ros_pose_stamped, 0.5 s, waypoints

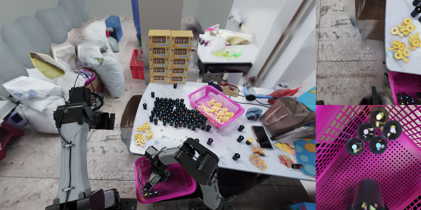R 155 25 -61, -17 11 -98, 60 80 -1, 27. L 276 276 318, 50 1 -87, 0 -100 0, 92. Camera -96 19 846, 68 2 -74, 3 -100 0
right_pose: {position: {x: 0.1551, y: 0.0252, z: -0.0611}, orientation: {x: -0.314, y: -0.944, z: -0.027, w: 0.097}}
right_gripper: {position: 0.0271}
left_pose: {position: {x: 0.2757, y: 0.2762, z: 0.3175}, orientation: {x: -0.966, y: -0.001, z: -0.258, w: 0.003}}
left_gripper: {position: 0.0922}

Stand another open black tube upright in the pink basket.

right_pose: {position: {x: 0.1482, y: 0.0278, z: -0.0851}, orientation: {x: -0.292, y: -0.951, z: -0.024, w: 0.103}}
right_gripper: {position: 0.0165}
left_pose: {position: {x: 0.2759, y: 0.2762, z: 0.3177}, orientation: {x: -0.966, y: -0.001, z: -0.259, w: 0.002}}
